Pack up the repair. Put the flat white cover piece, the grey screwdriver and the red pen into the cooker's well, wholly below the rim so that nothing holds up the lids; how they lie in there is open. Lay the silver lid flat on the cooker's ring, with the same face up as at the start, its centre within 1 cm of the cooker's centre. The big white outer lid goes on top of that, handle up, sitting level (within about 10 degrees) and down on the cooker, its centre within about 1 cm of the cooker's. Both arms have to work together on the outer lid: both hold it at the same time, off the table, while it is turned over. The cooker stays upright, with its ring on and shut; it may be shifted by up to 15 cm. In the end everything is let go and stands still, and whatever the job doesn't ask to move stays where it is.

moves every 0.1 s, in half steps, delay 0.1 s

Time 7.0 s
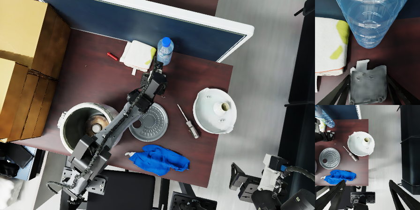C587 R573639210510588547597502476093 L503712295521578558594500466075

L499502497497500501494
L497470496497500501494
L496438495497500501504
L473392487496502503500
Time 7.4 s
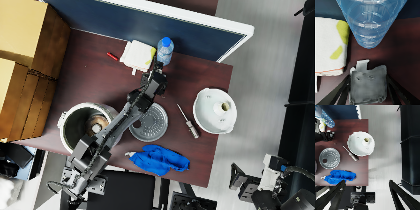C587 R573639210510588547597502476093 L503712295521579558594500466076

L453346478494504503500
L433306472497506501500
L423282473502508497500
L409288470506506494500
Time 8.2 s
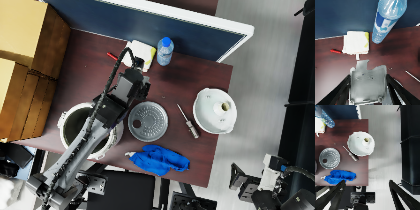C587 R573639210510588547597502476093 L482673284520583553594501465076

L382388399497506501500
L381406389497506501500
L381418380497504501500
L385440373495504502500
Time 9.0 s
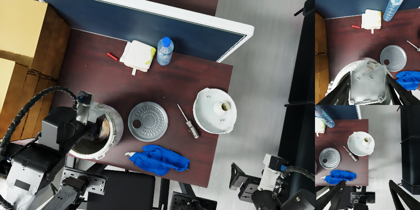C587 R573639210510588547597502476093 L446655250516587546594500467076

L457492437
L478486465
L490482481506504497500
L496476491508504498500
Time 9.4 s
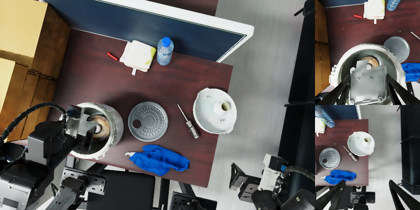C587 R573639210510588547597502476093 L440657241515589543595500468076

L497476494508504498500
L497476494509504496500
L496474495509502496500
L497476496508502498500
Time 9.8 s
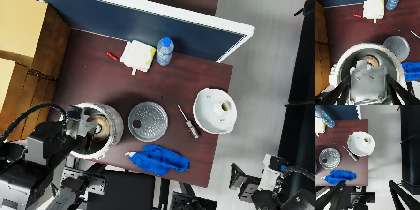C587 R573639210510588547597502476093 L440657240515589543594500467076

L498484499505502498500
L501490503
L501492503
L501492503
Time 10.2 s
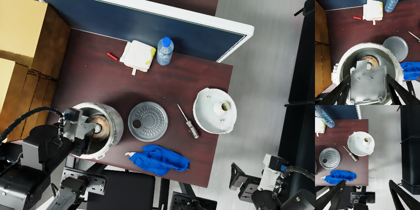C587 R573639210510588547597502476093 L439655240516588545594500466076

L501492503
L501494503
hold
hold
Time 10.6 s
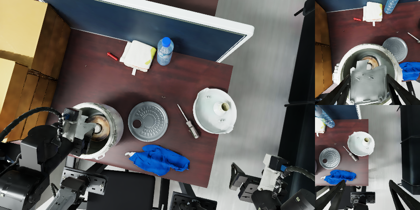C587 R573639210510588547597502476093 L440654240517587546594500465076

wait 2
L498514503500490500500
L497528505500480500500
L497568505500480500500
L495604504500484500500
L499624506502490501500
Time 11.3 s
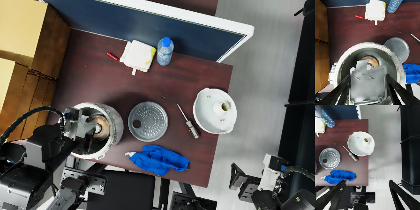C587 R573639210510588547597502476093 L439660239515588545596499471076

L501622514507494499500
L506596522513496498500
L507574525515496497500
L508548527515496497500
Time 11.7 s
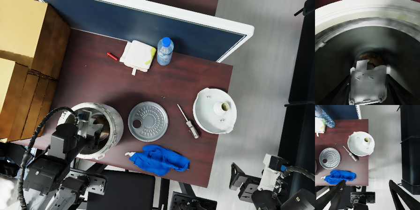C587 R573639210510588547597502475093 L438681237513590541596499473076

L507538525514496499500
L505522519512498500500
L503516511507498499500
L502510508
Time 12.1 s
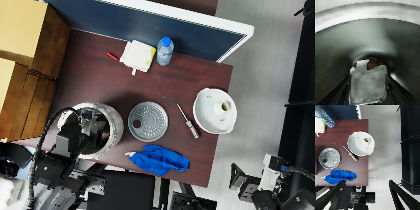C587 R573639210510588547597502475093 L439686240514588545596499473076

L501512503
L500512500
L499514497
L499512497
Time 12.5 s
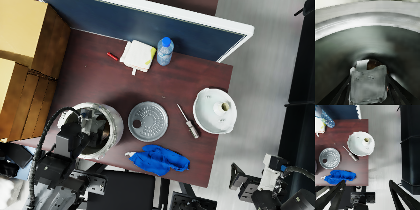C587 R573639210510588547597502475093 L439686241514587547596498473076

L500508500
hold
hold
hold
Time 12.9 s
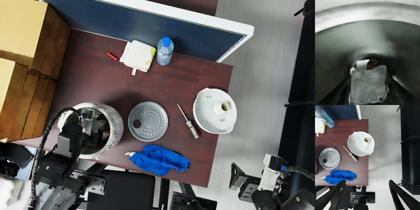C587 R573639210510588547597502475093 L439687241514587547597499474076

hold
hold
hold
hold
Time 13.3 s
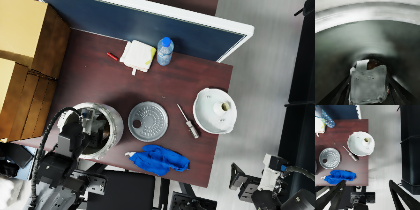C587 R573639210510588547597502475093 L439687241513587547597499474076

hold
L501500498500500500514
L501500498500500500510
L501500498500500500505
hold
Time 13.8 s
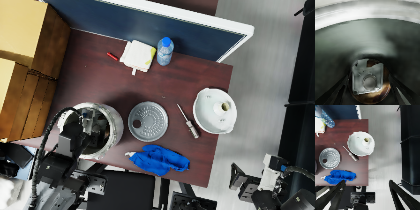C587 R573639210510588547597502475093 L439687240514587547597499474086

hold
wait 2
L503494515511502497500
L507488529521502496500
L512484544526504494500
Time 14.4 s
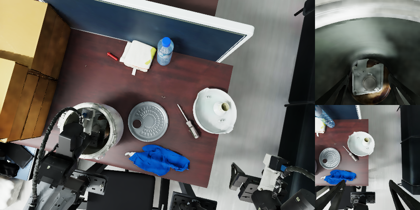C587 R573639210510588547597502475093 L439688241514587548597499474085

L513476554529504493500
L517474560526504494500
L519472568526502494500
L519462573526502494500
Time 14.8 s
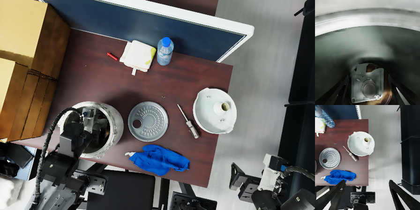C587 R573639210510588547597502475093 L440688245515583553596499474085

L519450573526502494500
L517436572528502495500
L520426575529502493500
L518424574529502493500
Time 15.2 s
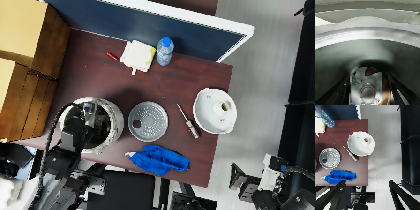C587 R573639210510588547597502475093 L442686251517579558596499474085

L515436563524502495500
L513450558518502496500
L515454559515502497500
L519452568516502495500
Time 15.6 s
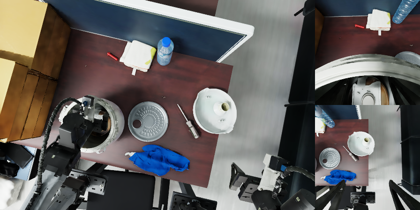C587 R573639210510588547597502475093 L444682258518576563596499473085

L521452574518502496500
L521452574518502496500
L520452575519502495500
L520450575519502495500
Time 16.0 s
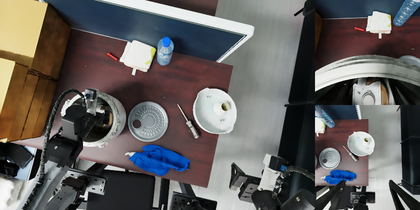C587 R573639210510588547597502475093 L446681263517577562596500473085

L521450576519502495500
L520450578519504495500
L520450578519504495500
L517452564519504495500
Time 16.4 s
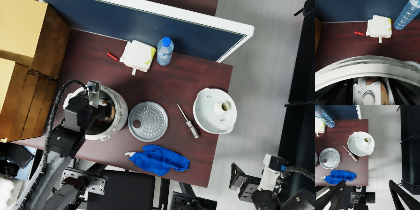C587 R573639210510588547597502475093 L448680270517577562596500473084

L511454550519502495500
L506458538519502495500
L507458536519502495500
L507458536519502495500
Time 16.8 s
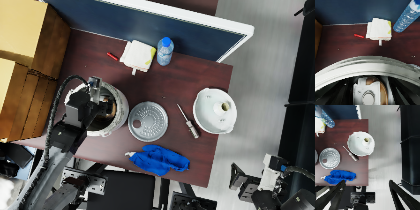C587 R573639210510588547597502475093 L449680272517576562596500473084

L507458536519502495500
L507458536519502495500
L506460533516502495500
L503470527514500496500
L501484514508500498500
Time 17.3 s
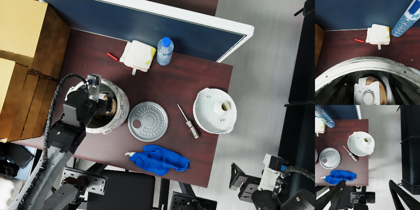C587 R573639210510588547597502475093 L450676276519572566596500472084

hold
L497508496
L497510494
L497510494
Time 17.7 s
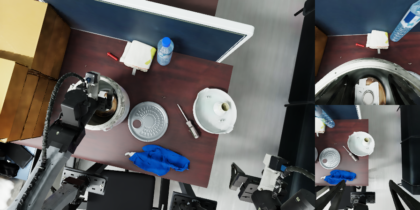C587 R573639210510588547597502475093 L450673278520569569596500472084

L497510494
L497510494
L497510494
L497510494
L497510494
L497510494
L497510494
L497510494
L497510494
L497510494
L497510494
L496486479496500503460
L494464467496500503460
L493418480496496500470
L495370504498494499491
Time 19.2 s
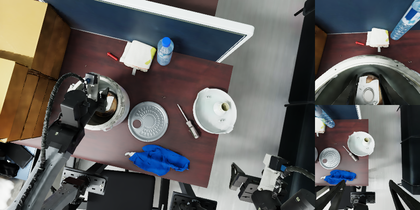C587 R573639210510588547597502475093 L449673276520572567596500472043

L494376563496482495495
L489426602484472496500
L482518621467464497500
L479570619457460499500
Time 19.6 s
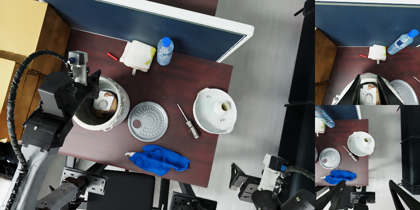C587 R573639210510588547597502475093 L449651291517567572598497480036

L480588606461458496500
L481584599469454494500
L486600582474450490500
L489618568476448489500
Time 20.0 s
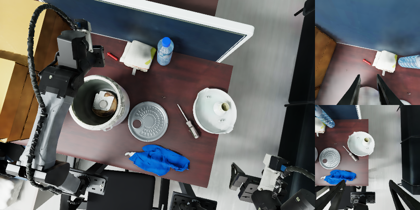C587 R573639210510588547597502475093 L448665314506578563600493500036

L495642541476446489500
L502650524478446490500
L506636501483452493500
L509612492489458496500
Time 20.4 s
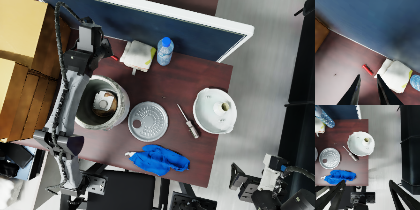C587 R573639210510588547597502475093 L446688322496585553596489525036

L515576486494470499500
L520556488498478499500
L518538489499486502500
L512528491499490502500
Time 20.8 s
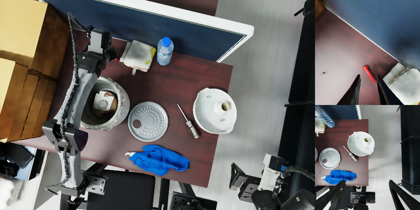C587 R573639210510588547597502475093 L446700321490587549591489539036

L511516492498494503500
L511512492
L512514491
L512512491
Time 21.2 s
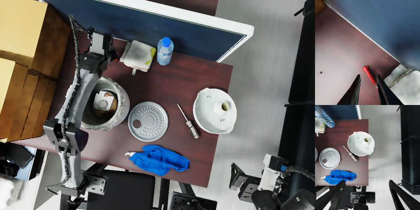C587 R573639210510588547597502475093 L446701321489586549590488541036

L512510491
L508502493
L502496497
L497496498
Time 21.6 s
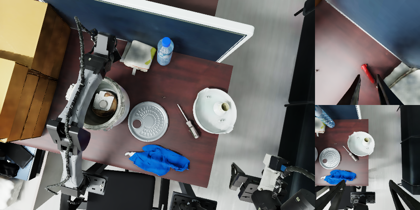C587 R573639210510588547597502475093 L448703320488587548590490542036

L496500500
L497502498
hold
hold
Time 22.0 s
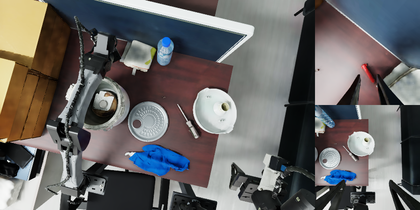C587 R573639210510588547597502475093 L448703320487587548590490542036

hold
L499506497499498497500
L503510495497494496500
L503512495497494496500
L505518491496492495500
L503522490494492494500
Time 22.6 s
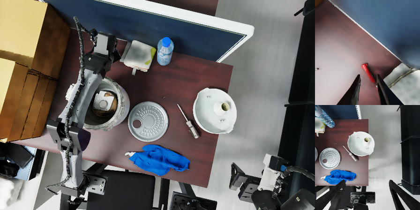C587 R573639210510588547597502475093 L448703320487587547589489544036

L505522491494492494500
L505522491494494494500
L507520492494494494500
L507514495494494494500
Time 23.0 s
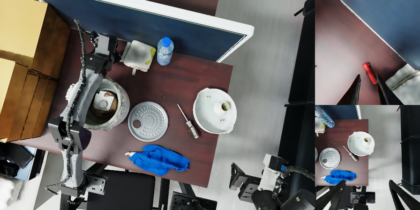C587 R573639210510588547597502475093 L448706319486589544587489548036

L509516496495496493500
L509518496494500494500
L508518493494502494500
L507520495494502494500
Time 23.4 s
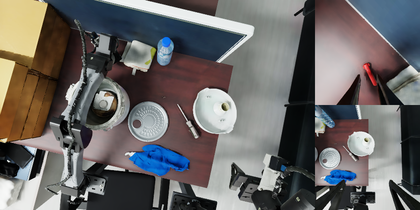C587 R573639210510588547597502475093 L448708318486589543586489550036

L507522495494502494500
L508520498497502494500
L508520498497502494500
L508518498498502495500
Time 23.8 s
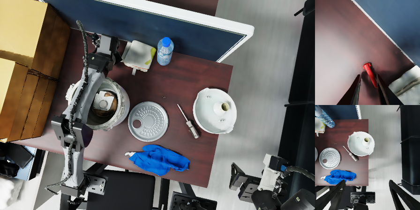C587 R573639210510588547597502475093 L448710318487590541586490550036

L508522498
L508522498
L507516499
L507514499
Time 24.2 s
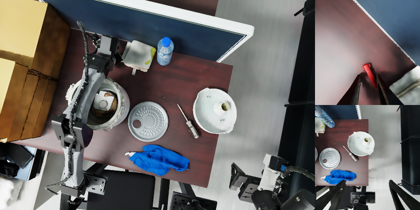C587 R573639210510588547597502475093 L449711318487590541586489550036

L506516497
L508514498
L508514498
L506514497
L503514495
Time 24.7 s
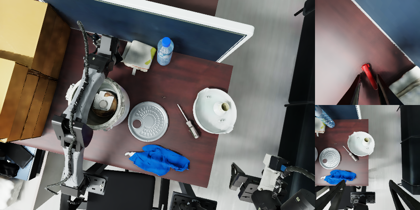C587 R573639210510588547597502475093 L449711318488590542586488550036

L500500500500500500500
L500500500
hold
hold
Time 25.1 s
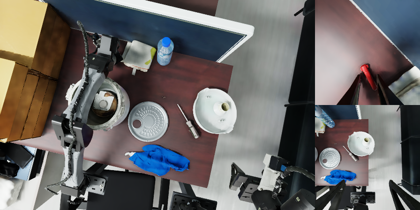C587 R573639210510588547597502475093 L449711319489590543586487549036

L499502497500500500494
L498504499500500500494
L499504497498500499488
L500502496498500499488
L500502496497500501488
